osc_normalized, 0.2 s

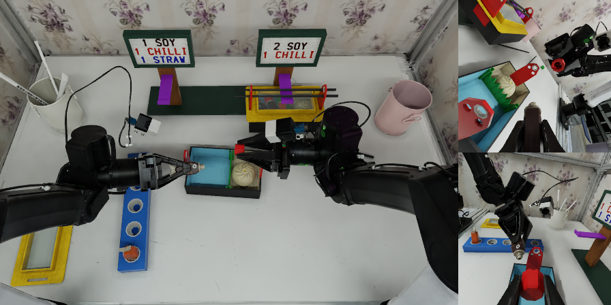R 325 -37 166, 8 100 -5, 99 -7 14, 22. L 304 87 128, 19 -96 -18, -55 -26 80, 18. Camera 8 -9 717, 49 0 -87, 0 -100 0

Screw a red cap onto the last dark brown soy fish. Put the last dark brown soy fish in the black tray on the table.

[-0.002, 0.019, -0.002, 0.008, 0.001, 0.002, 0.61, 0.057, -0.111, 0.046, -0.093, -0.531, -0.202, 0.72]
